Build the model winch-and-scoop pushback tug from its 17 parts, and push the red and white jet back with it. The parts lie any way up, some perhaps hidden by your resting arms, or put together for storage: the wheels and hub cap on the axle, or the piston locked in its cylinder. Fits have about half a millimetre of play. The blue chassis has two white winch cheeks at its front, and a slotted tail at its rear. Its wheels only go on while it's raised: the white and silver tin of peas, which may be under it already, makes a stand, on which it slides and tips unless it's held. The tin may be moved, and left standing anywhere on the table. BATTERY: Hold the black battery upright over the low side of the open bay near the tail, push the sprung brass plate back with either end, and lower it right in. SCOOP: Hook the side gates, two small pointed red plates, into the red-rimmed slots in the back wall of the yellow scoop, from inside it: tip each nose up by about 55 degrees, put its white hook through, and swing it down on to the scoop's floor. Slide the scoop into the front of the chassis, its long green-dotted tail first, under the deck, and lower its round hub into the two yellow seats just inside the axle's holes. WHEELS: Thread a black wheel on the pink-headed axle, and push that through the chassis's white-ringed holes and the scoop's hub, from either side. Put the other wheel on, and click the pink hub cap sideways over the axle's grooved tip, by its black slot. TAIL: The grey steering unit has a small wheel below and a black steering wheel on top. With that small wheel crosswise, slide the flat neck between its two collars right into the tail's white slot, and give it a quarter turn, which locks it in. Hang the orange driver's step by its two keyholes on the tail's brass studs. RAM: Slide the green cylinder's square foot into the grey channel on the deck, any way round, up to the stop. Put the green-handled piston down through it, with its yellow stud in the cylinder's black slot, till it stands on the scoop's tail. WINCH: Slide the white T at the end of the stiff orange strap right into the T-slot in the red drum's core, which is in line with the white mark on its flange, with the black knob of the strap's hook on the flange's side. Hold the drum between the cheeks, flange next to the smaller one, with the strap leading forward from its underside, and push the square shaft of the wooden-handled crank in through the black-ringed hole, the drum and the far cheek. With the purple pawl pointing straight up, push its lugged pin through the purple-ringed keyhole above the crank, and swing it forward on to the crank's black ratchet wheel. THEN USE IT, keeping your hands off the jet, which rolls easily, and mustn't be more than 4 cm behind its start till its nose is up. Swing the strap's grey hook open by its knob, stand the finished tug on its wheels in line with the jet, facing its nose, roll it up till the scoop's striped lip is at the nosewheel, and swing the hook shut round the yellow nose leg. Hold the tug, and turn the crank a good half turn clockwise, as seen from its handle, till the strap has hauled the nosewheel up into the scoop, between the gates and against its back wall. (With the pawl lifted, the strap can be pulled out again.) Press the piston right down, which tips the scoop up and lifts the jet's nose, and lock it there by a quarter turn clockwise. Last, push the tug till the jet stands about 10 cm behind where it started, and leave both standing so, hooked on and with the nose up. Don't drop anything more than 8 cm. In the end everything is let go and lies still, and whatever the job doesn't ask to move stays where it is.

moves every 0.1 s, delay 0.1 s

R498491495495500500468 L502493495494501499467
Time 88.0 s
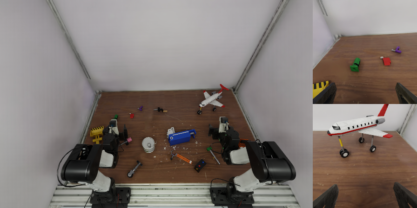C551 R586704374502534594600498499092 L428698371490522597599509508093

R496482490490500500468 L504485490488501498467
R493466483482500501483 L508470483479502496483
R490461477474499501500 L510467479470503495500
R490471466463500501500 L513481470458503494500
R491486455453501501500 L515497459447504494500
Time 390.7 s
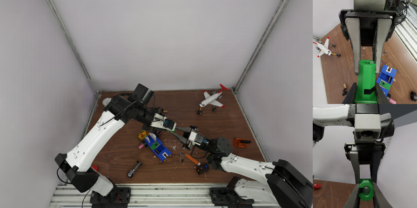C551 R508638329411462525540460583022 L504642333568573504463539416028

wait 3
L500500500500500500514
L500500500500500500513
L500500500500500500510
hold
R501501502
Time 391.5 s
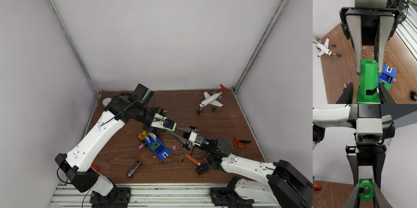C551 R508637329411461524540460583022 L504642333568573504463539416039

R501501502
R501501502
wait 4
L493493499
L487487499
L481480498
L479477498
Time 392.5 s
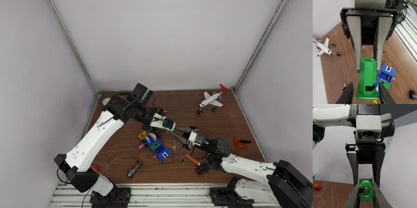C551 R508638329411462525540460583022 L502639333568573506464540416039

L485486496
L492496495498503501500
L497502495497503501500
L499501497497502500500
L500499498
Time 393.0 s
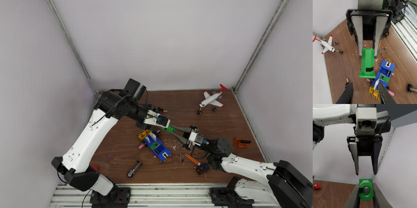C551 R508638329411462525540460583022 L498636333567574506464541416039

L500499498
hold
hold
hold
hold
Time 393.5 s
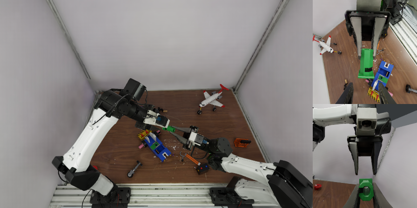C551 R508638329411462524540460583022 L498636333568573504463539416039

hold
hold
hold
L498505503496494502492
L496510505492488503492
L492519509486478505484
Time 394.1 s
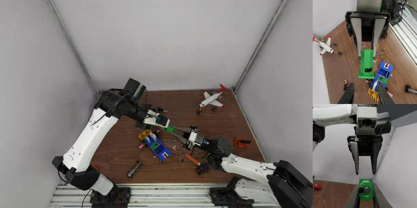C551 R508638329411462524540460583022 L498636332568573504465537414032

L488528512481470508487
L485531515479464509493
L483528516479461509500
L483526517480459509500
L482526516480458509500
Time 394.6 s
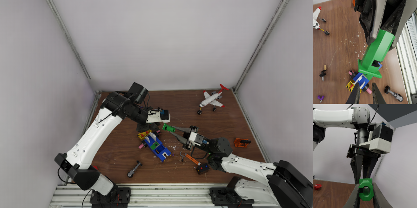C551 R508638329411462524540460583022 L495646335559581504493510401020

L483527516479458509500
L482530517478458510500
L483531517478459510500
L483536516477459511500
R494511502495503497490 L482537514476459512500
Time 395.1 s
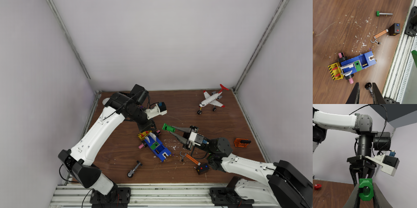C551 R508638329411462524540460583022 L490655340548588506539485409020

R489521504490506493490 L481536513475459512500
R482537508481511487490 L480535512475459512500
R478550512474516483490 L480535510475460512500
R476561517469520479490 L480534509475460512500
R476567522467523476490 L480534508475461512500
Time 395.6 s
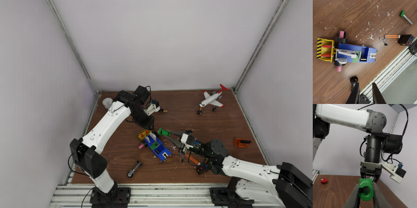C551 R501646327409477534540470586022 L485667346537593497577467445020

R478570525467525475490 L480534507475461513500
R479574524466525474490 L481533506475461513500
R481577522465525474490 L482531505475461512500
R483574519465525474490 L483530505475461512500
R485571515466525476490 L483529505474461512500
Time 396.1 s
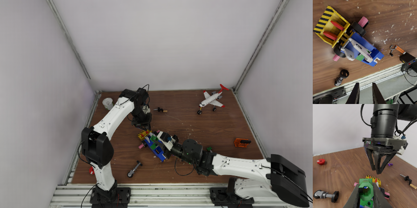C551 R489669333420522555554489583022 L479680351531594484595469497020

R486571512466524476490 L484528505474462511500
R492565508471521479490 L485527504474462511500
R497557505474518481490 L486526503474462511500
R505540500483513487490 L488521501477467510500
R506524498490508492490 L490517499479472509500
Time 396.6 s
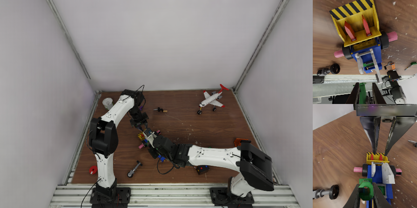C551 R480690338446563556572500569022 L474693356533589469585487552020

R507514497495505496490 L493509495485481507500
R504508498498503498490 L495503493490489506500
R501505499 L496500491493495505500
R500504500 L496500491494497504500
R500503500 L496500491495498504500
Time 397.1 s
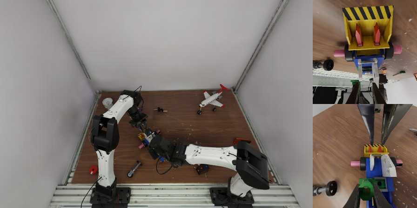C551 R482693337450567555574501567022 L473695357535588467576494565020

R500503500 L496501491495499504500
R500502500 L496501492496499504500
L496502494497500503500
L497502496498501503500
L497502497
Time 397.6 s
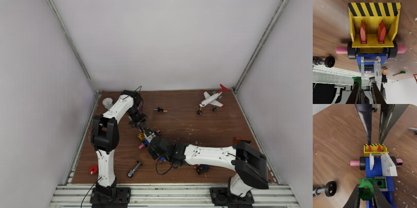C551 R482694337451567556575500566022 L473694356534587464575498566020

L498502498
hold
hold
hold
hold
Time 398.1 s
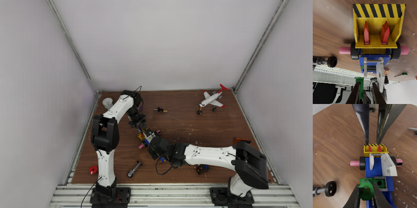C551 R482694337451567556575500566022 L472695355532587463575500566020

hold
L505508496
L508514492
L508514493
L510511496503499498500
L510508501505499498500
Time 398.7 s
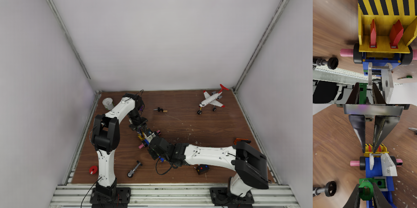C551 R482694337451567556575500566022 L472699352531586459576504565020

L509507500505499497500
L510503501505499497500
L510502500505499497500
L509498501505499497500
L508498502505499497500
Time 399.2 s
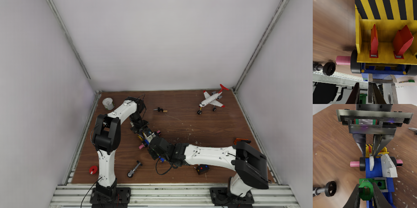C551 R482694337451567556575500566022 L474705350530586459575505566020

L508498502506499497500
L507499502506499497500
L507497503506499497500
L505495505506499497500
L504494506506499498500
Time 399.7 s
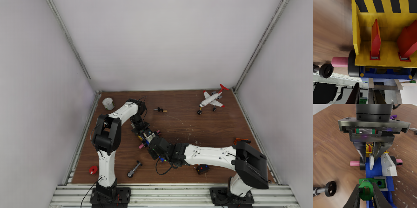C551 R482694337451567556575500566022 L475707349531586459575504566020

L504494506506499498500
L504493506506499498492
L504493506506500498492
L503494505505500498489
L502495502503500499490
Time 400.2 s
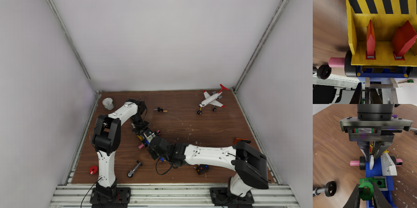C551 R482694337451567556575500566022 L476706350532587462575501566010

L501497499501500499493
L501498499500500499494
L501498499500500500495
L501498499500500500495
L501498499
L501498499
L501498499
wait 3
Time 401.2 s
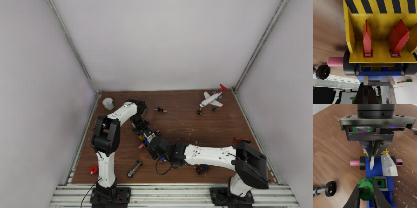C551 R482694337451567556575500566022 L476706350532587464575500566006

R499504500
R499508500
R499510500
R501512499
R502513499
R503515499
R502513499
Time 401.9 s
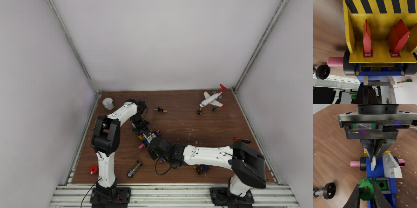C551 R481696337450566556575500566022 L476706350532587464575500566006

R502510499
R502506499
R503505499
R503505498
R503505498
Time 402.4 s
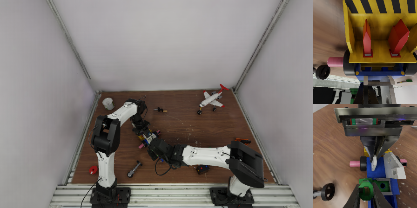C551 R481698337450566556575501566022 L476706350532587464575500566006

R503504498
R502503499
hold
hold
hold
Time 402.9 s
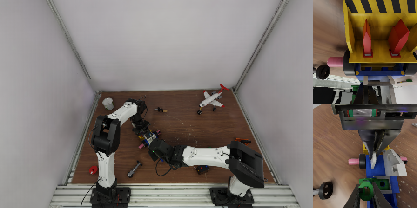C551 R482699337451567556575500566022 L476706350532587464575500566006

hold
R500501500
R500503500
R500505500
R500506501
R499505501
R499504501
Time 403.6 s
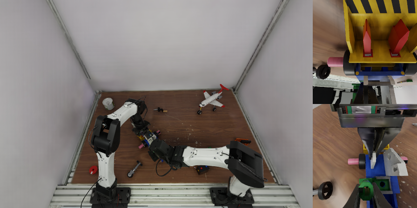C551 R482700337450567556575500566022 L476705350532587464575500566006

R500503500
R500502500
R500502500
hold
hold
hold
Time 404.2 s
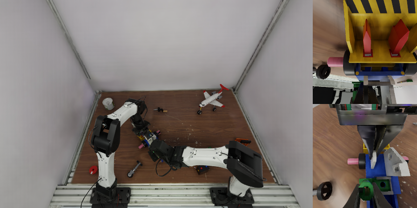C551 R482701337451567556575500566022 L476705350532587464575500566006

hold
hold
hold
R500499500500501501490
R500499500
R500499499
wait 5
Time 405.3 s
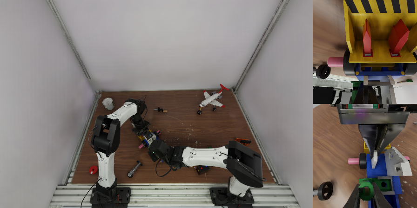C551 R482701337450567556575501566022 L476705350532587464575500566006

hold
R500498501
R500498501
R500499501501500500509
R500500501
R501500502
R501502502
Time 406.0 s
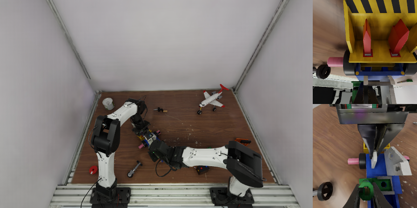C551 R482701337450566556575501566022 L476705350532587464575500566006

R502502503
R502502503
R503503504
R504503504
R504503504
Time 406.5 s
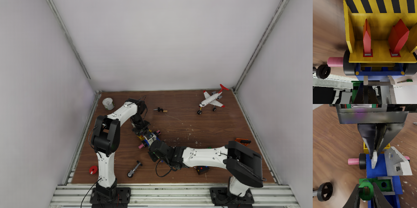C551 R482701337450565556575502566022 L476705350532587464575500566006

R505504504
R506504504
R507504504
R507504504499499497500
R508504504499499497500
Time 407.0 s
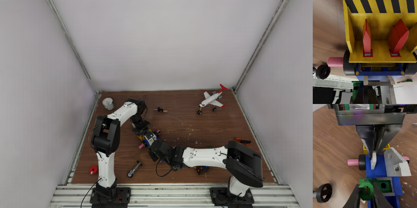C551 R482701337449565557576502565022 L476705350532587464575500566006

R508503504499499497500
R508503504499498497500
R508503503499498497500
R508503503499498497500
R508503502499499497500
